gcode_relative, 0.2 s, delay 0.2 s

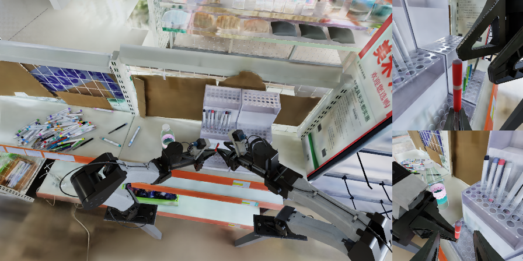R 225 -41 227, 57 75 -34, 77 -63 -10, 42. L 232 -8 166, 42 -90 -14, -90 -43 1, 7. Camera -157 44 926, 54 3 -84, 9 -100 2

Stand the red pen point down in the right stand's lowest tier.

T1 G91 G1 X2.5 Y1.9 Z-0.9 A0.1 B-0.1 C-0.3 S42.1
T2 G91 G1 X0.3 Y-0.7 Z-0.8 A0.4 B0.1 C0.0 S0.7
